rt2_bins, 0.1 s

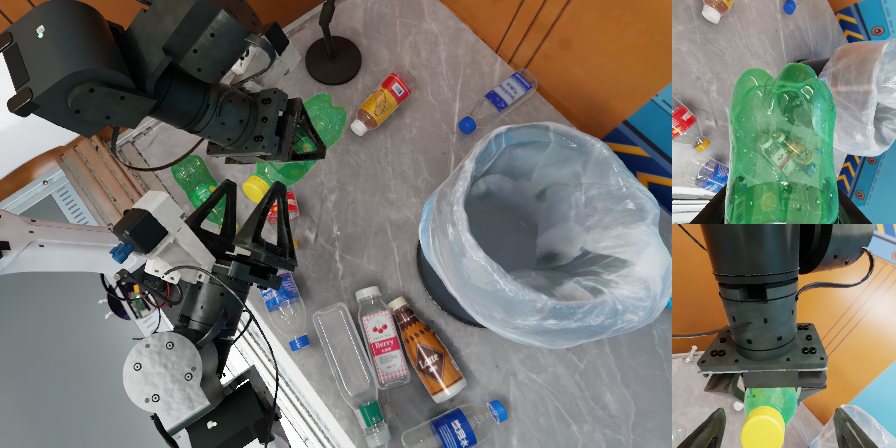R 182 180 333, 82 57 9, 42 -70 57, 75. L 260 208 288, 50 -37 -78, 42 -69 59, 58. Camera 148 -1 747, 18 23 -96, 77 -63 0

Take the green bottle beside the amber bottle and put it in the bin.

0 128 127 129 128 128 127 51 128 128 128 128 128 128 112
